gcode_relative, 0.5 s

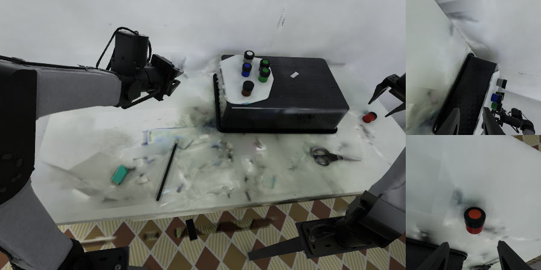R 338 -589 66, -8 15 -99, -92 -40 1, 59. L 449 60 134, 59 -63 -50, 34 -37 87, 29. Camera -27 80 567, 53 -13 -84, -14 -99 6

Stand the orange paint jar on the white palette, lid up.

T1 G91 G1 X-2.7 Y-1.9 Z-24.4 A2.4 B1.2 C-1.0 S59.7
T2 G91 G1 X0.0 Y0.0 Z0.0 A0.0 B0.0 C0.0 S30.5
